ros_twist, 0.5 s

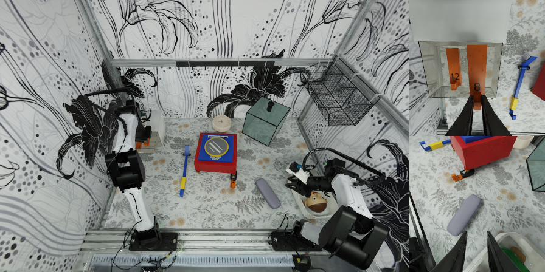R 214 -303 133, 38 56 -74, 83 -56 0, 36. L 424 393 182, 19 1 -98, 5 -100 0, 11. Camera -137 80 901, 63 1 -77, 0 -100 -1

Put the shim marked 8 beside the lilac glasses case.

right_twist: {linear: {x: 0.000, y: 0.000, z: 0.000}, angular: {x: 0.00, y: 0.00, z: 0.00}}
right_gripper: {position: 0.035}
left_twist: {linear: {x: 0.000, y: 0.000, z: 0.001}, angular: {x: 0.00, y: -0.01, z: -0.01}}
left_gripper: {position: 0.000}
